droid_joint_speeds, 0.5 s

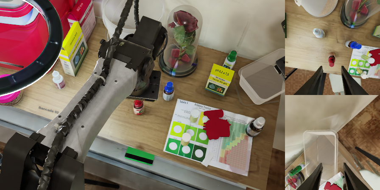R joints 5 98 71 -49 15 75, 364 -324 98, 26 -25 -93, -93 -32 -17, 50. L joints -34 120 104 -58 -4 -16, 394 55 108, 26 -9 -96, -30 -95 1, 45. Camera 40 107 777, 45 -8 -89, -17 -99 0

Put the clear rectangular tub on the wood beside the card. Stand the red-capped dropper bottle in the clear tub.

[-0.01, 0.10, -0.17, 0.20, 0.00, -0.01, 0.51, 0.00, 0.03, -0.18, 0.18, 0.00, 0.00, 0.51]
